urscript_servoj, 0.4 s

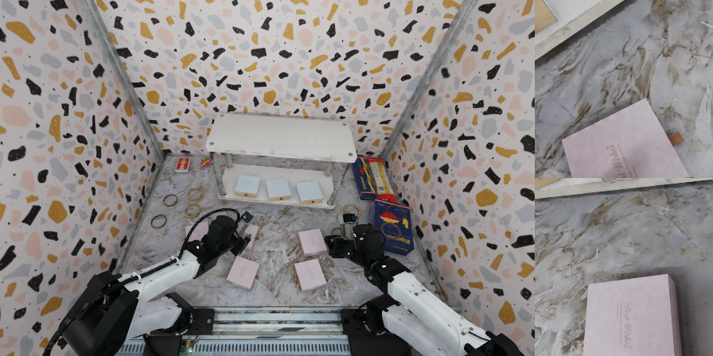R joints 20 47 18 -10 -10 26, 242 -181 103, 66 42 -62, 16 -89 -43, 3. L joints -34 68 25 3 -2 12, 274 125 98, 66 -40 -64, -63 -75 -18, 61. Camera -117 52 870, 64 -2 -77, -1 -100 2
servoj([0.3574, 0.8266, 0.3085, -0.1688, -0.1675, 0.4526]) # right
rq_move(248) # right
servoj([-0.5973, 1.1831, 0.4344, 0.0537, -0.0404, 0.2115]) # left
rq_move(91) # left

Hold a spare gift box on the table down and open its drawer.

servoj([0.3592, 0.8267, 0.3058, -0.1498, -0.1753, 0.4558]) # right
rq_move(247) # right
servoj([-0.6909, 1.3921, 0.6580, -0.0800, 0.1709, 0.3349]) # left
rq_move(136) # left
